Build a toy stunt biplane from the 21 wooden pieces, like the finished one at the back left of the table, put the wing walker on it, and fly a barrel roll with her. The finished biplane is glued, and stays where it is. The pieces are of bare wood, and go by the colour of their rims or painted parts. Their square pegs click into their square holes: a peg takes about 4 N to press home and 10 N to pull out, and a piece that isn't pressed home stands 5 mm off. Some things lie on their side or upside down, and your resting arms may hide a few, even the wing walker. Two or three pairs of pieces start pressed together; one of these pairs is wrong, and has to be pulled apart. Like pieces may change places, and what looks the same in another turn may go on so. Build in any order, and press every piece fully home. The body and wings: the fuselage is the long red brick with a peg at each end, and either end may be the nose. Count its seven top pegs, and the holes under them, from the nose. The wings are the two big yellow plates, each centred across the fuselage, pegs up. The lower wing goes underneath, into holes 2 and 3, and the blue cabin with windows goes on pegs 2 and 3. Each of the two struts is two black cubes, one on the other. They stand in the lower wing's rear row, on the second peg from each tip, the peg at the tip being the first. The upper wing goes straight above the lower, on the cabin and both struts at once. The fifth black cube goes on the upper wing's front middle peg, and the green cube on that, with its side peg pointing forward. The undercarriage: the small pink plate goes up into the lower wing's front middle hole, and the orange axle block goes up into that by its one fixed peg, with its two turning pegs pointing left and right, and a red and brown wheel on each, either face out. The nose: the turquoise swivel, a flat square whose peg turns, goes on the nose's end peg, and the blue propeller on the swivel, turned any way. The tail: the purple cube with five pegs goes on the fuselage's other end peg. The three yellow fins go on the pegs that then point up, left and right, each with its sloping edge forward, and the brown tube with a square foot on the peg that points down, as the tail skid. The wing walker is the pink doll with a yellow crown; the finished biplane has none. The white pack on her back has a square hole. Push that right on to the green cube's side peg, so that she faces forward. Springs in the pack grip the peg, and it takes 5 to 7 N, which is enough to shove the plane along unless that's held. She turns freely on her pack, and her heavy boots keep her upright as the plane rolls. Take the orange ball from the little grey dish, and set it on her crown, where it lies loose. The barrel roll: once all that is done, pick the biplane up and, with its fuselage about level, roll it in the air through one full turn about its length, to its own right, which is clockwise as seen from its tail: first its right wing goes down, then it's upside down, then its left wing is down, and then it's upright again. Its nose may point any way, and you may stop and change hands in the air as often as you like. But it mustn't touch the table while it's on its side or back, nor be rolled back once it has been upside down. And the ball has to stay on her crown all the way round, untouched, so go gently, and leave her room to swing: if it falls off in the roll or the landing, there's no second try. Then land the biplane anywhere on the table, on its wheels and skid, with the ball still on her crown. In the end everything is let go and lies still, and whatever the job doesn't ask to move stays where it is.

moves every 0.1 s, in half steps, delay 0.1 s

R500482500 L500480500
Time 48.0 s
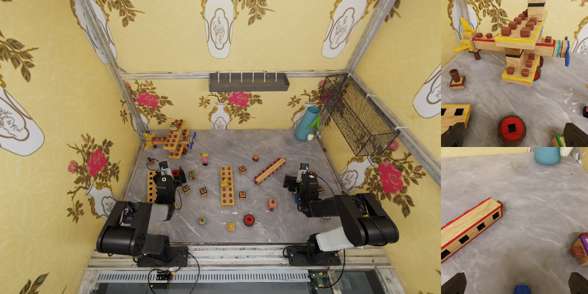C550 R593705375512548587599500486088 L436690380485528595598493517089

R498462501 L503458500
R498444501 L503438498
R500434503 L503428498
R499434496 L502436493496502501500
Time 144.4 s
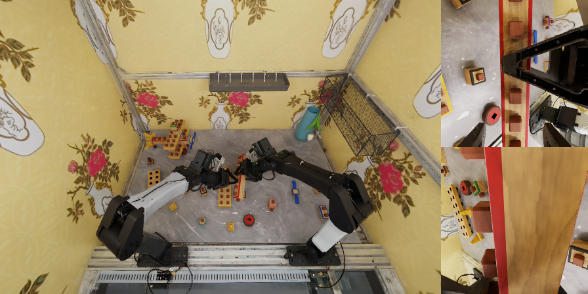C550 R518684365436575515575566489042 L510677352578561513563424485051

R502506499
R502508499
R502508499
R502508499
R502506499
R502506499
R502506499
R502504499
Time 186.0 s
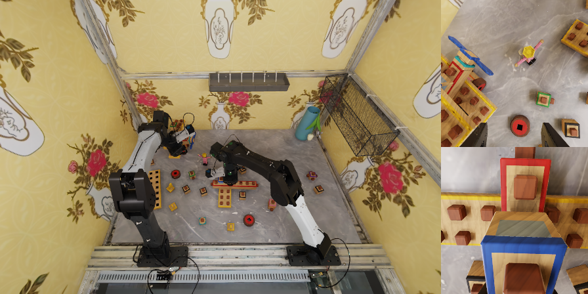C550 R509705368503600499501501600031 L453670396534586539553516417048

R508490504
R505490503
R505488503
R504488502
R503488500
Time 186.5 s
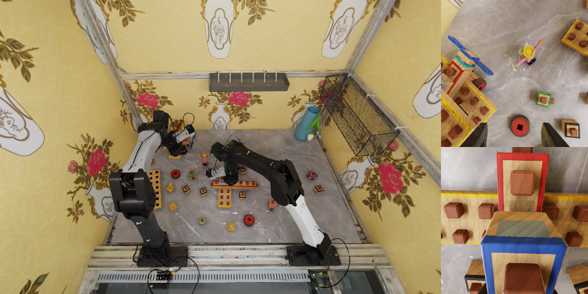C550 R510705369503600499502501600031 L453670396534586539553516417048

R500488500
R499490498
R499490498
R498490501
R498490501
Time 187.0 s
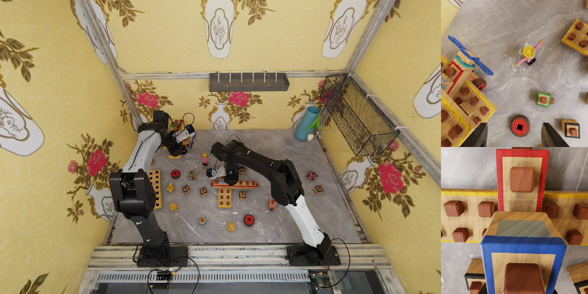C550 R510704369503600499502501600031 L453670396534586539553516417048

R498494501
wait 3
R496500501
R494500499
R494502499
R494504499
R496504501
R496506501
R496506501
R494506499
R496506501
R496506501
R496506501
R497508500
R498508501
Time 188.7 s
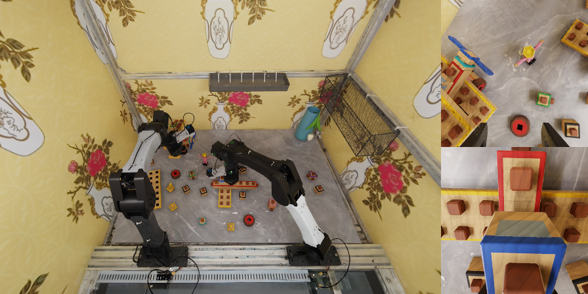C550 R510703369503600500502500600031 L453670396534586539553516417048

R500510500
R502510499
R502512496
R505514496
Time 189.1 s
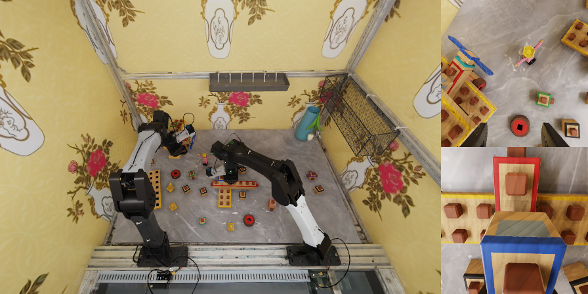C550 R510704370502600501502499600031 L453670396534586539553516417048

R505516496
R505514496
R503510495
R503510495
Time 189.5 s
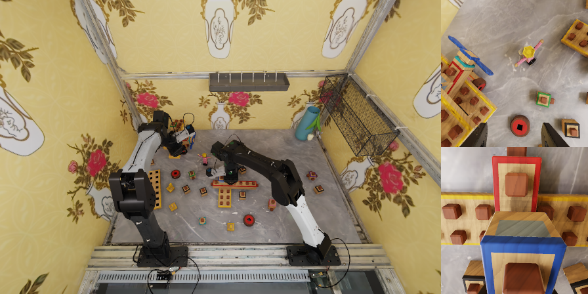C550 R510704369502600501502499600031 L453670396534586539553516417048

R503510495
R505508496
R505506496
R503506498
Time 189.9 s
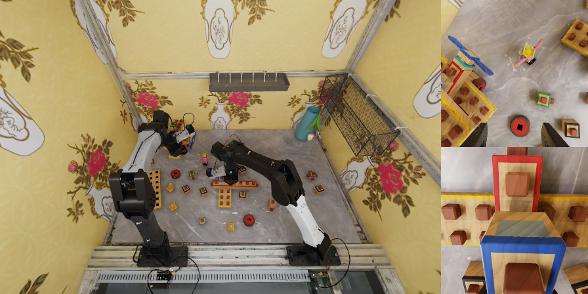C550 R510705369502600500502500600031 L453670396534586539553516417048

R502504496
R503504498
R503504498
R503504498
R500504497
R500504497
R503504498
R502504499
R502504499
R502504499
R503504498
R503504495
R503504495
R503504495
R503504495
